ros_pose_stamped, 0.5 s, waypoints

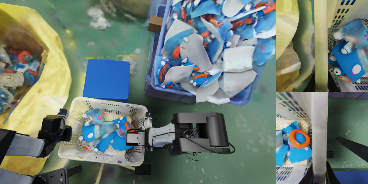R 105 -153 494, 27 -11 -96, -36 -93 1, 21. L 223 239 493, 38 -15 -91, -35 -94 0, 20. Camera 52 -1 1304, 33 -20 -92, -25 -96 12
right_pose: {position: {x: 0.1045, y: -0.1527, z: 0.4942}, orientation: {x: 0.973, y: -0.180, z: 0.143, w: 0.032}}
right_gripper: {position: 0.0209}
left_pose: {position: {x: 0.2225, y: 0.2388, z: 0.4930}, orientation: {x: 0.962, y: -0.175, z: 0.204, w: 0.039}}
left_gripper: {position: 0.0201}

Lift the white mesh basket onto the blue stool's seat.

right_pose: {position: {x: 0.1491, y: -0.1577, z: 0.6207}, orientation: {x: 0.974, y: -0.169, z: 0.150, w: 0.034}}
right_gripper: {position: 0.0000}
left_pose: {position: {x: 0.2638, y: 0.2328, z: 0.6198}, orientation: {x: 0.962, y: -0.174, z: 0.207, w: 0.040}}
left_gripper: {position: 0.0000}
